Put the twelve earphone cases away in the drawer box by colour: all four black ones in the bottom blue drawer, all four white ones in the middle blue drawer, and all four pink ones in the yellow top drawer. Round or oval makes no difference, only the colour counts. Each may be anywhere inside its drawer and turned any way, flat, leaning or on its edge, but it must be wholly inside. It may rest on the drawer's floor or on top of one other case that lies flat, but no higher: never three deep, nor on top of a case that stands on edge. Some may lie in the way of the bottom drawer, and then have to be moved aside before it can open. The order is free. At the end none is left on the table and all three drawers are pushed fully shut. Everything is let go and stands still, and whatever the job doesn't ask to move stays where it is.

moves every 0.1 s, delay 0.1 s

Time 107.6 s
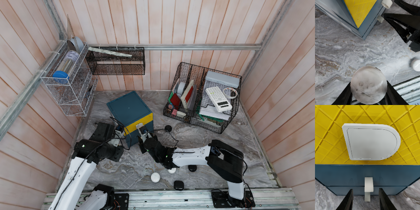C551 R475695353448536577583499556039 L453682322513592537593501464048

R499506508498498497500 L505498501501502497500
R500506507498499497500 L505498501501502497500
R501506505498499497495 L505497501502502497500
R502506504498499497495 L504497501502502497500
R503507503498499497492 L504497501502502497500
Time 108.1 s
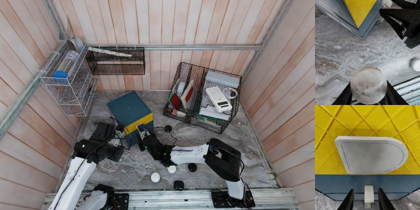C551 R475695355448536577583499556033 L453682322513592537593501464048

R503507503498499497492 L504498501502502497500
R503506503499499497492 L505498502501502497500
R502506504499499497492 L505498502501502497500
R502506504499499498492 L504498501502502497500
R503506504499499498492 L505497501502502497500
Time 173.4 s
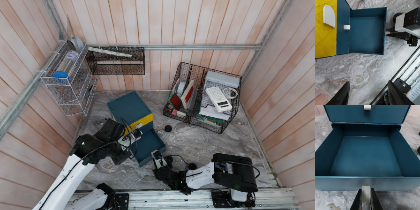C551 R495713325450543575583499556014 L465669317522591535559517421058

R503503498
R502503499
R502503499
R502503499
R502503499
R502503499
R502503499
R502503499
R502503500
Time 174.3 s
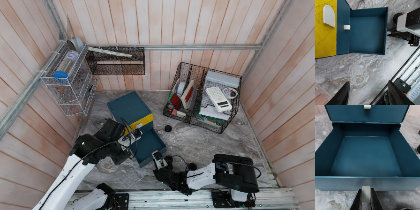C551 R495713325450543575583500556014 L465669317522591535559517421058

R501503500
R501503500
R501503500
R502504500500500498525
R502505500500499498525
R501502501500500499515
R497495502
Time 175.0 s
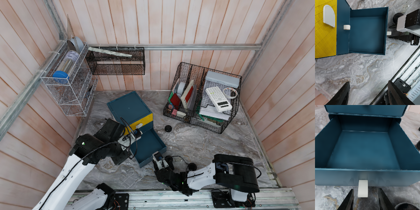C551 R498717324451547574582497557037 L465669317522591535559517421058

R499495499501501502500
R503496495501501501500
R510500486499499496500
R516501480497497493500
R517495484493494490507
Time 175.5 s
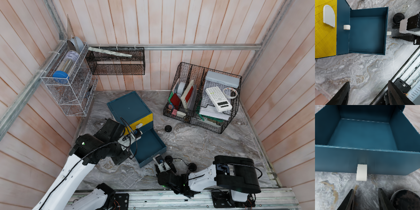C551 R503720318454555570580491560039 L465669317522591535559517421058

R516491489490492488507
R516490494486491486509
R517491497484490484506
R516490500482489484509
R515489500481488484506
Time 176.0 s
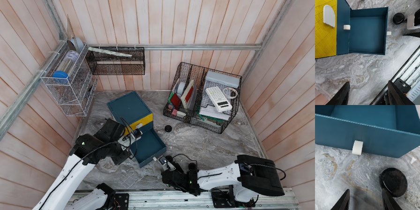C551 R512718315460575552572491568053 L465669317522591535559517421058

R512486500481485485509
R509483500480483487506
R506483505483486490508
R503484508487490494505
R500487507492492496500
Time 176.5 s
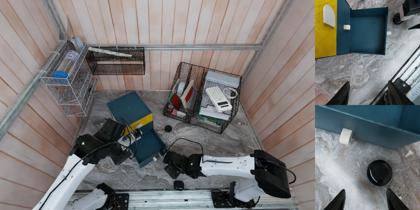C551 R517714317469591529564498576065 L465669317522591535559517421058

R499488510495494498500
R497486514496496499500
R497487517499497501500
R496488516
R496491513502497502500
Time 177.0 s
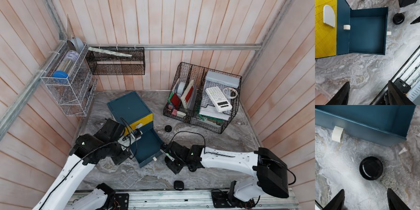C551 R520712319472593523564500577065 L465669317522591535559517421058

R493490511502498502500
R491490511503498503500
R489489511504498504500
R488489512504498505500
R488489512504498505500
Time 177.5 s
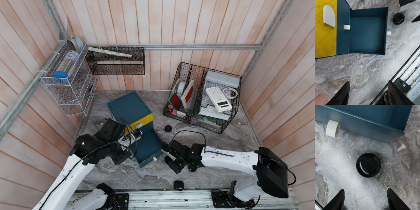C551 R521712319474594521563500578065 L465669317522591535559517421058

R488489512504498505500
R488489512504498505500
R488489512504498504500
R488489511504498504500
R488490510504499504500
R490492509503499504500
R490493509503499504500
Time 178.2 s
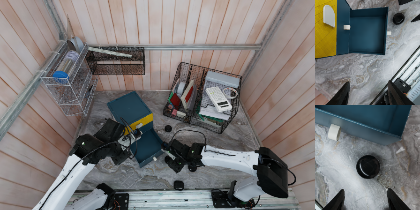C551 R521711320473594522563500578065 L465668317522591535559517421058

R490493509503499504500
R491493509503499504500
R491493509503499504500
R490493509503499504500
R490493509503499504500
R490493508503499503500
R490493509503499504500
R490493509503499504500
R484496514505498506500
R478500519507498508500
R477510522507498508500
R479521522506498507500
R485525518504499504500
R487524515503499503500
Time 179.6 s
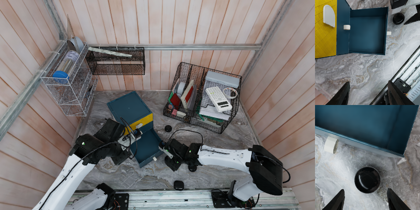C551 R517717324470592524562500578065 L465668317522591535559517421058

R487516512503499503500
R489512511503499503500
R491509509502499502500
R493507508
R495505507502499501495
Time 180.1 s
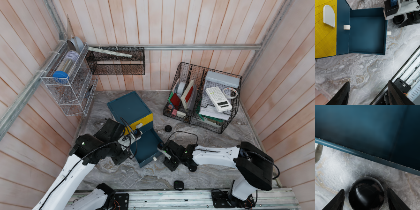C551 R515723325470592524562500578065 L465668317522591535559517421058

R495502507502499502495
R495502507502499502492
R495502507502499502492
R496503506502499501492
R498503505502499500492
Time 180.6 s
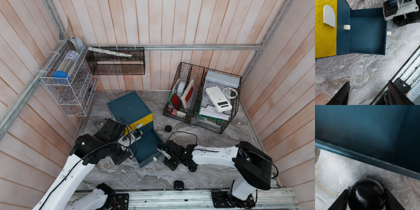C551 R515723325469592524562500578052 L465668317522591535559517421058

R502498502501498499492
R507494498500498497492
R506479495499493497495
R505465493499489496495
R493453496500481498506
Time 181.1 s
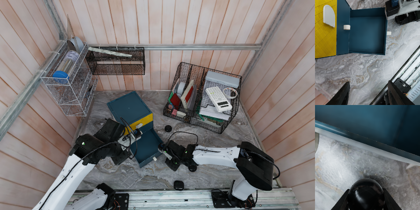C551 R518721323473594520560499580048 L465668317522591535559517421058

R482448501500476500500
R474452505500472501500
R471458507500470500500
R468472512500470500500
R467483515499471499500
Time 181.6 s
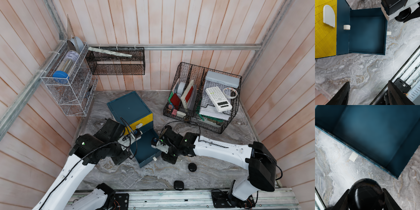C551 R507701326466593513534500594048 L465668317522591535559517421058

R474492512499476500500
R472494515500477501500
R469495518500477502500
R470496518501480503500
R473499518501483503500
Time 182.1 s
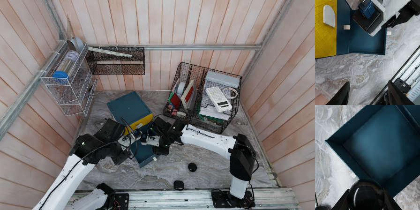C551 R495699333464593502507500600048 L465668317522591535559517421058

R478501515500486502500
R477500516500488503500
R483501512500491503500
R487502510499493502500
R487501509499495502500
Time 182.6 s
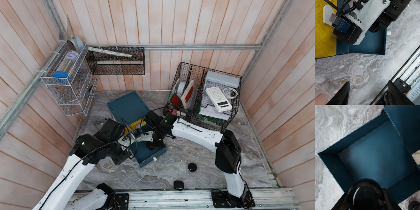C551 R489699337464593498497501600048 L465668317522591535559517421058

R485500511500496503500
R487502510500496503500
R488502510500496502500
R488501510500497503500
R488502510500497502500
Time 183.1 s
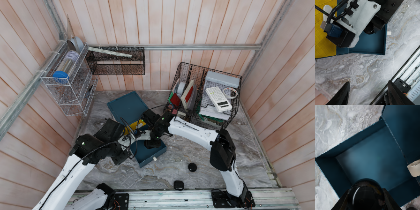C551 R486699339463593498495501600048 L465668317522591535559517421058

R489503508
R490502508
R493502506
R494501504
R494501504
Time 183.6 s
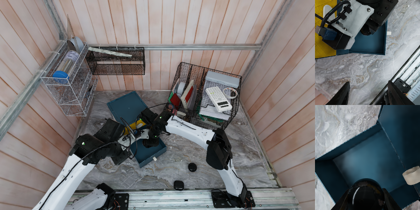C551 R485700340464593497494501600048 L465668317522591535559517421058

R494500505500499503500
R494500505500499503500
R493500505500499503500
R493500505500499503500
R493500505500499503500
R493500505500499503500
R494500505500499503500
R494500505
R496501504
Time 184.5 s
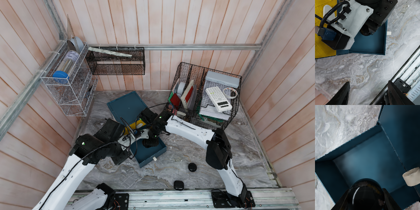C551 R484700341463593496494502600048 L465668317522591535559517421058

R495500504
R495500503
R496500503
R496500504
R496500504
R496500504
R496500504
R496500504
R496500504
R492503507502498504500
R489507510504498506500
R492516511504498506500
R497525509503499505500
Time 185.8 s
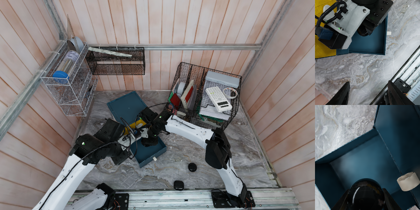C551 R482702343459591498493499600048 L465668317522591535559517421058

R499535505501499502500
R497538504500500501500
R494529503
R494529499500500500500
R499537493497500496500
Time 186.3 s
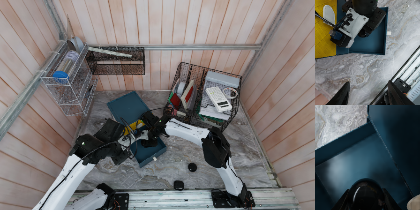C551 R480710346454589501493495600048 L465668317522591535559517421058

R503541490495500494500
R508545489494500492500
R512546487493500491500
R515547484492499490500
R517546482491499489514
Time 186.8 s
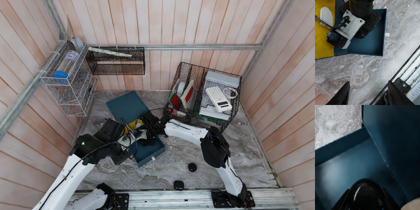C551 R477710348451587504494492599048 L465668317522591535559517421058

R518545482491500488510
R521545480490500487505
R523545479490500486500
R523535479489499485500
R524526478489499485500
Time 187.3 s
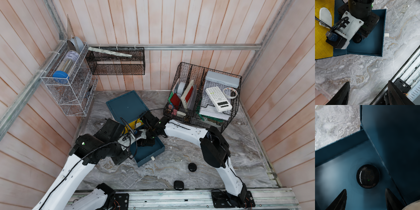C551 R476710349449586505494491599058 L465668317522591535559517421058

R528513480490499486500
R529500483492498489500
R537491485494499492500
R544482486496501495500
R551469499500509500500
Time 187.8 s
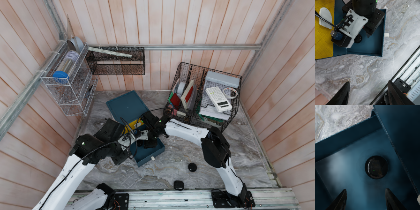C551 R485711344458591498493499600058 L465668317522591535559517421058

R549453512505515507500
R544458520506516507505
R540471525506516505505
R537487526504515501500
R529498517502511499500
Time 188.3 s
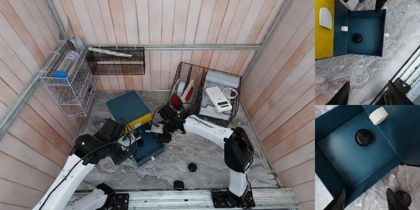C551 R502700352454588508510496599062 L465668317522591535559517421058

R528500519500512497500
R529500523499513496500
R531500526498514496500
R530505529497514495505
R525510527497512495505
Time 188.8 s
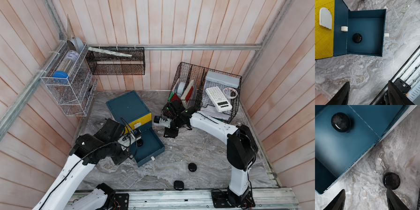C551 R513700362457589513524498597065 L465668317522591535559517421058

R520515522496511495500
R517514516496509495500
R513510514498507496500
R509508512499505497500
R507508510499505497500
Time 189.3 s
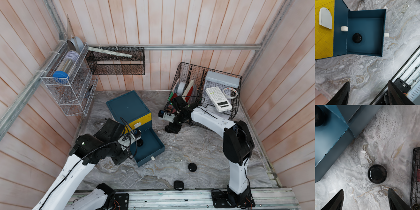C551 R518705369460591513532500595067 L465668317522591535559517421058

R506508509499504497500
R506507509499504497500
R506506508500504497500
R506507507499503497500
R506509505499503497500
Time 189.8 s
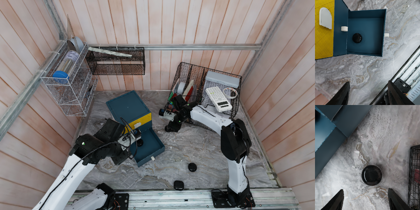C551 R518707372461591513534501594067 L465668317522591535559517421058

R505508504499502497500
R505506502499502498500
R504503501
R503501501
R503501501
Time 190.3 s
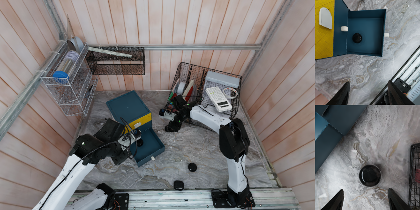C551 R519709373462592513535502594067 L465668317522591535559517421058

R503501501
R503501501
R503501501
R503501501
R503501501
R502501501
R502501500
R502501500
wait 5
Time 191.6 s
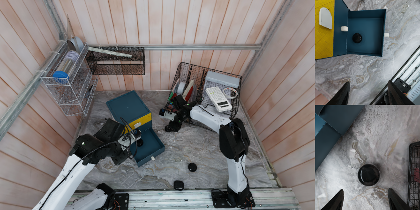C551 R519709373463592513536501593067 L465668317522591535559517421058

hold
R500508500
R499514501
R498526503
R497536505
R495537503499500499500
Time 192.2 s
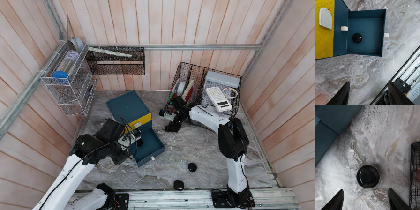C551 R519714374464592512536502593067 L465668317522591535559517421058

R493533503
R492522501501500500500
R491516499501499500500
R493512499
R493511497
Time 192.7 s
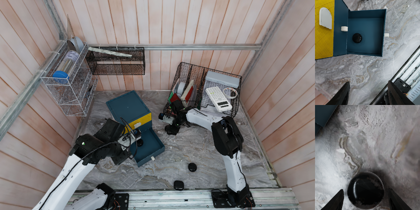C551 R519723375465593512538502593067 L465668317522591535559517421058

R493508496500498500495
R494507495499498500495
R494507494499498499492
R495507493499498499492
R495508493498498499492
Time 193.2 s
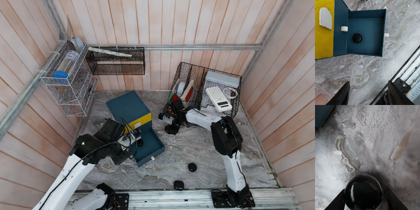C551 R518723376465593513538501593056 L465668317522591535559517421058

R495508491498498499492
R499502488497497499492
R503496485496497498492
R504485479496495499492
R505473475497493500495
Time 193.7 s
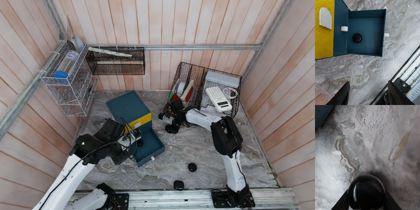C551 R519723376466593512538502593048 L465668317522591535559517421058

R498459462500488503495
R489447455503484507506
R480444445505481509500
R474448440505480509500
R469455439503480506500
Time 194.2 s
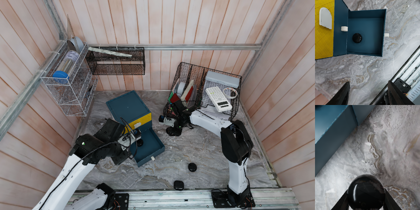C551 R517709361462592509525501597048 L465668317522591535559517421058

R466460443501480504500
R462474454498482501500
R460485463497484499500
R464493473496487498500
R465504479496488497500
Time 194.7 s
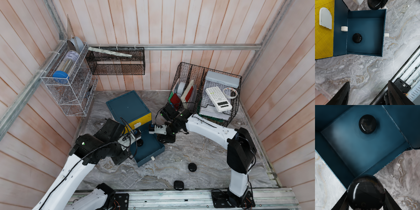C551 R502699345460592502505500600048 L465668317522591535559517421058

R469506483496490497500
R469501488498491499500
R476497490499492500500
R479496491500494501500
R482497492500495501500
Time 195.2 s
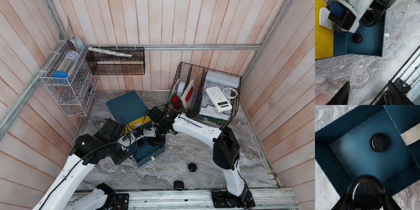C551 R492701343463593497497503600048 L465668317522591535559517421058

R482498493500496501500
R483499493500496501500
R486499493500497501500
R488499494500497501500
R488498495
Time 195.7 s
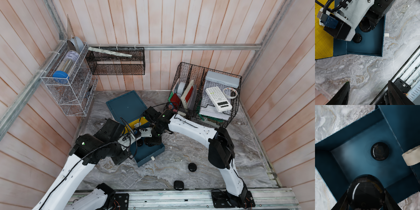C551 R488701343463593496495502600048 L465668317522591535559517421058

R487498496501498502500
R487498495
R489498494
R491497495
R493498496
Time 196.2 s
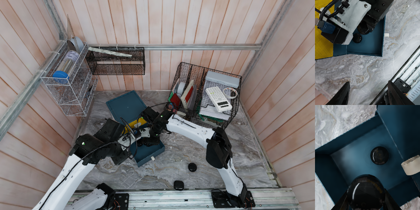C551 R485701343463593496495502600048 L465668317522591535559517421058

R494498496
R494498496
R494498496
R494498496
R494498496
R494498496
R495498498
R497499499
hold
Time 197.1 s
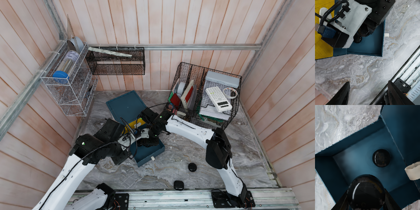C551 R484701342462592496493501600048 L465668317522591535559517421058

hold
hold
R498506503501497501500
R497512506503494501500
R497523510503490499500
R499530511503488497500
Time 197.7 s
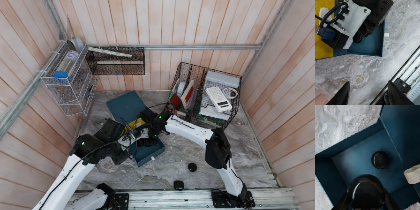C551 R483703342462592497490500600048 L465668317522591535559517421058

R501526510502489497500
R501521508502492498500
R502515509501494499500
R503519508500496497500
R505521506499497496500
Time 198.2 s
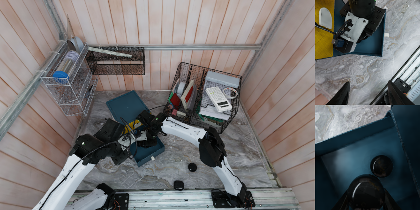C551 R480709345463593496480496598048 L465668317522591535559517421058

R510525502497498495500
R512528500496499494500
R513530499496500494500
R513533498495500493500
R514535497495501493500
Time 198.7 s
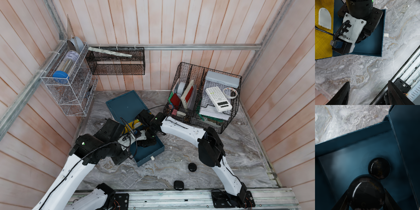C551 R479709345462592497479495598048 L465668317522591535559517421058

R515535496494501492500
R515536495494501492500
R517535494494501491500
R517535493493501491500
R518535493493501490500
